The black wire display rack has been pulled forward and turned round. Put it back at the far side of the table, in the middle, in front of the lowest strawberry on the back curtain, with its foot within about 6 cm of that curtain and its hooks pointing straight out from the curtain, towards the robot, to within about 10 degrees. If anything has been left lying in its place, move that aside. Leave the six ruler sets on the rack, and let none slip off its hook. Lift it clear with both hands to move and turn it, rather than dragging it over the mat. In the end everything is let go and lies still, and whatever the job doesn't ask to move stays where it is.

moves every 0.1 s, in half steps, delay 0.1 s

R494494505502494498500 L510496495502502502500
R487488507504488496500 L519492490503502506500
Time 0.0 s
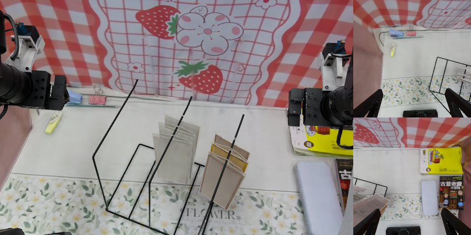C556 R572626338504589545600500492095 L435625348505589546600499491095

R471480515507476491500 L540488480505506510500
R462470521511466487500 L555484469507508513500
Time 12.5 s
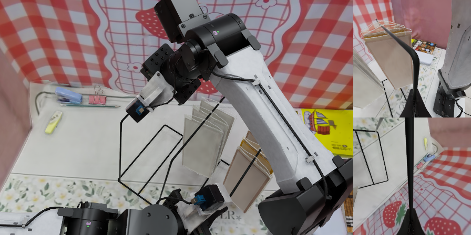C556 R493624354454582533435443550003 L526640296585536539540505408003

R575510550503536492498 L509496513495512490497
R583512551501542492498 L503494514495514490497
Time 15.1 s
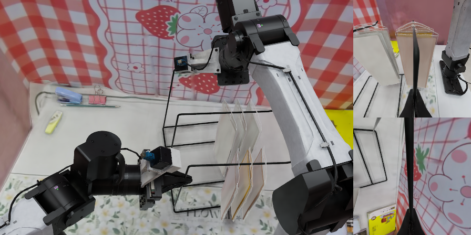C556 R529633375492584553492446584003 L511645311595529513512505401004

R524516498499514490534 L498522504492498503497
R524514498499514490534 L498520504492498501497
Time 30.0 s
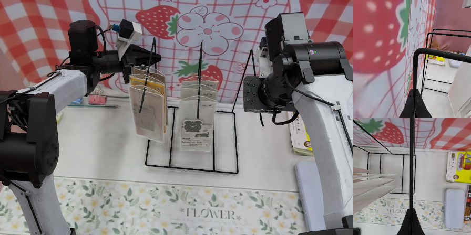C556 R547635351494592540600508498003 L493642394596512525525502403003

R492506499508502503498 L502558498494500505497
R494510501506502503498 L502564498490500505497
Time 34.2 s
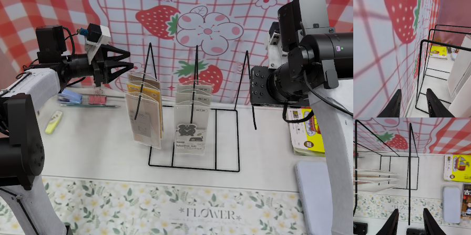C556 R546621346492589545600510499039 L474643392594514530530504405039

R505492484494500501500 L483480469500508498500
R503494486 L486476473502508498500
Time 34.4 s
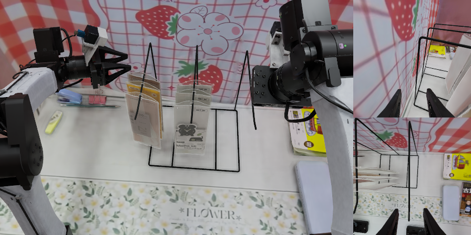C556 R547620345492590544600510498039 L472644391594515529529503404039

R503498488 L494478474502506496500
R501502492 L498480476502506496500
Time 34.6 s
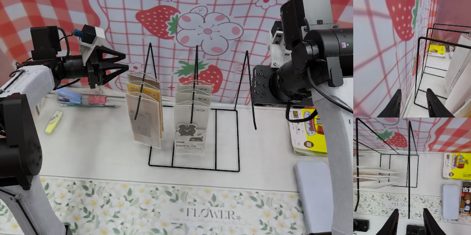C556 R547620344492590544600510498039 L471643391594515529529503404039

R501504494 L502490478498506496500
R499502494 L504496478498506496500
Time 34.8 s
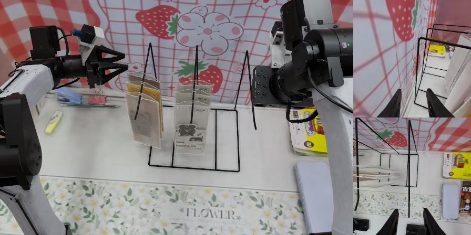C556 R547620344492590543600510498039 L471643391594515529529504404039

R499502494 L504500478496506496500
R499502494 L504500480496506496500
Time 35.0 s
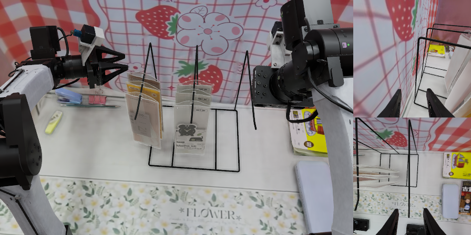C556 R547620344492590543600510498039 L471643391595515529529504404039

R499502494 L504498480496506496500
R499502494 L504498480496506496500
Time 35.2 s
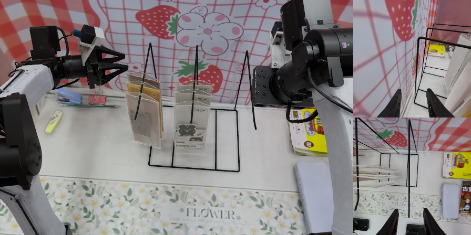C556 R547620344492590543600510498039 L471643391595515529529504404039

R500502496 L504498480496506496500
R500502496 L504498480498506496500
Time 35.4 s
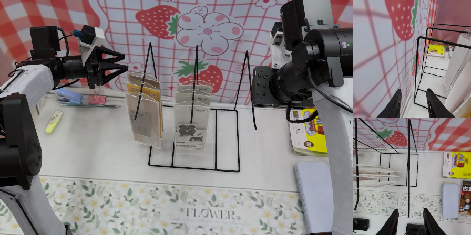C556 R547620344492590543600510498039 L471643391595515529529503404039

R500502496 L504496482498506496500
R500502496 L504496482498506496500
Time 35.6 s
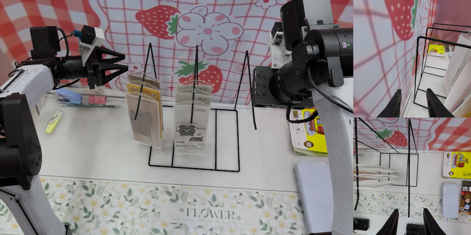C556 R547620344492590543600510498039 L471643391595515529529503404039

R500502496 L504496482498506496500
R500502496 L504496482498506496500
R500502496 L504496482498506496500
L504496482498506496500
L504496482498504496500
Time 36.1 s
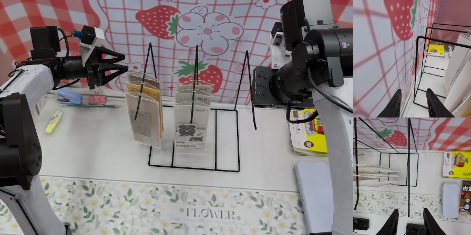C556 R547620343492590542600510498039 L471643390595515528528503404039

L503496486
L501496488
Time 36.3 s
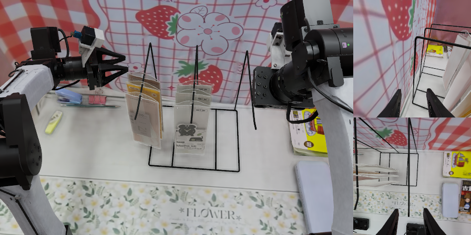C556 R547620343492590542600510498039 L472644390595514527527502404039

L501494492
L501494492
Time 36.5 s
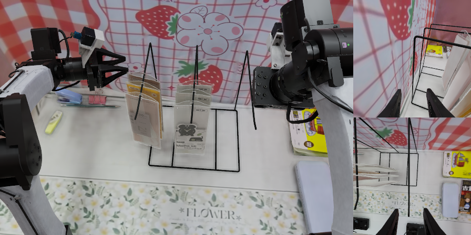C556 R547620343492590542600510498039 L472644389595514527527502404039

L501494492
L501494492
L501494492
L501494492
L501494492
L501494492
L501494494
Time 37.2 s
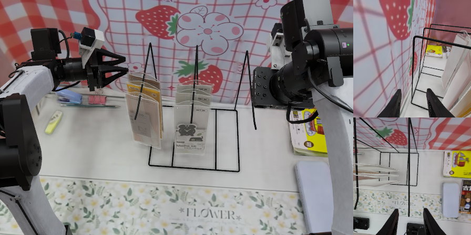C556 R547620343492590542599510498039 L472644389595514527527502404039

L500496498
hold
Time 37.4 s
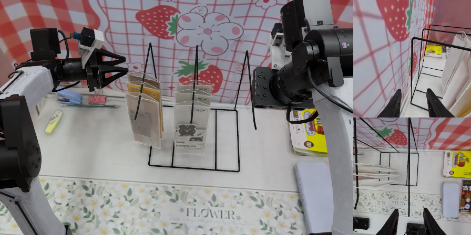C556 R547620343492590542599510498039 L472643388595514527527502404039

hold
hold
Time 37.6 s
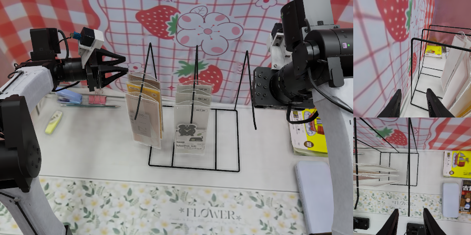C556 R547620343492590542599510498039 L472643388595514527527502404039

hold
hold
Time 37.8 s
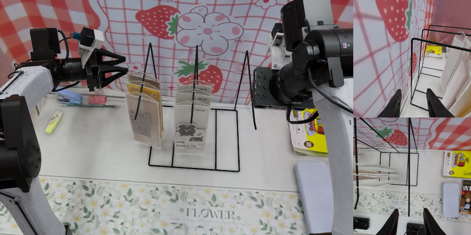C556 R547620343492590542599510498039 L472643388595514527527502404039

hold
hold
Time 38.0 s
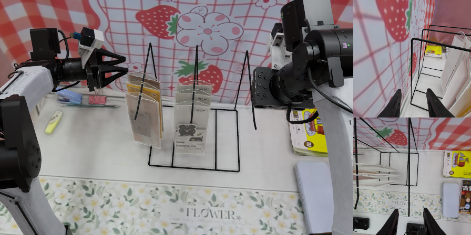C556 R547620343492590542599510498039 L472643388595514527527502404039

hold
hold
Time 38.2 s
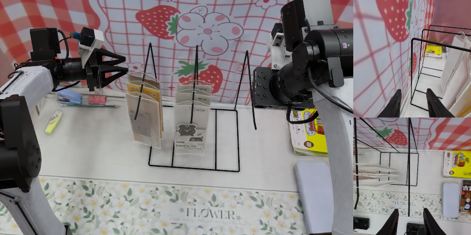C556 R547620343492590542599510498039 L472643388595514527527502404039

hold
hold
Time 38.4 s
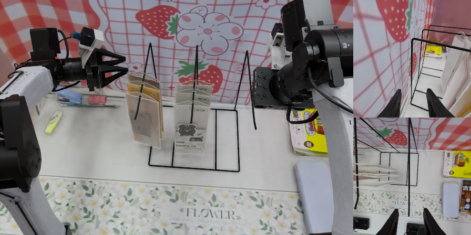C556 R547620343492590542599510498039 L472643388595514527527502404039

hold
hold
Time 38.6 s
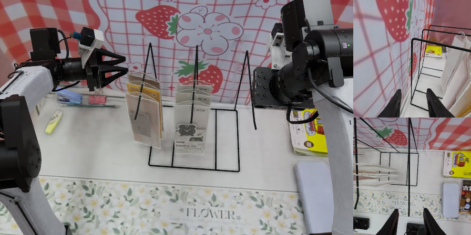C556 R547620343492590542599510498039 L472643388595514527527502404039

done
